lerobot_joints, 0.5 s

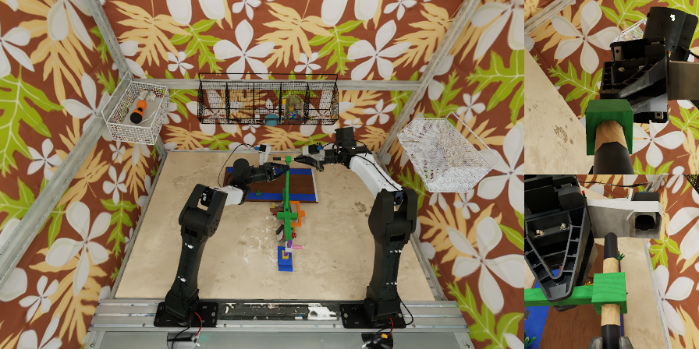R joints 7 123 110 -33 -63 -72, 499 -85 223, 19 92 -34, 89 -2 45, 11. L joints -22 131 81 62 56 -68, 471 -36 199, 20 -97 12, -54 -1 84, 12. Camera -109 64 874, 63 0 -78, 0 -100 1
{"right_j1.pos": 7.1, "right_j2.pos": 122.7, "right_j3.pos": 109.9, "right_j4.pos": -32.9, "right_j5.pos": -63.0, "right_j6.pos": -71.6, "right_grip.pos": 12, "left_j1.pos": -21.9, "left_j2.pos": 130.6, "left_j3.pos": 81.4, "left_j4.pos": 61.8, "left_j5.pos": 56.0, "left_j6.pos": -67.6, "left_grip.pos": 13}

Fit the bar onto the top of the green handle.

{"right_j1.pos": 5.9, "right_j2.pos": 113.5, "right_j3.pos": 88.0, "right_j4.pos": -2.6, "right_j5.pos": -61.7, "right_j6.pos": -73.1, "right_grip.pos": 0, "left_j1.pos": -21.9, "left_j2.pos": 130.2, "left_j3.pos": 81.3, "left_j4.pos": 62.0, "left_j5.pos": 56.9, "left_j6.pos": -66.5, "left_grip.pos": 0}
